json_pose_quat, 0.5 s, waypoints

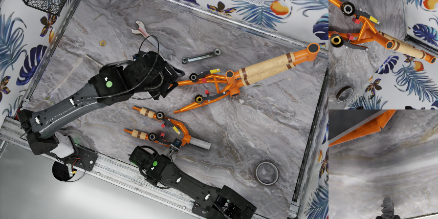R 81 -45 47, 13 -2 -99, -24 -97 -2, 12. L 326 -1 324, 53 -55 -65, 65 -24 72, 39. Camera 15 -73 1181, 23 8 -97, 35 -94 0
{"right": {"position": [0.081, -0.045, 0.047], "rotation": [0.000, -0.990, 0.123, -0.065], "gripper": 0.012}, "left": {"position": [0.326, -0.001, 0.324], "rotation": [0.406, 0.782, 0.463, 0.096], "gripper": 0.039}}

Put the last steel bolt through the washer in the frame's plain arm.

{"right": {"position": [0.185, -0.056, 0.137], "rotation": [0.160, -0.933, 0.323, 0.010], "gripper": 0.000}, "left": {"rotation": [0.405, 0.782, 0.464, 0.095], "gripper": 0.040}}
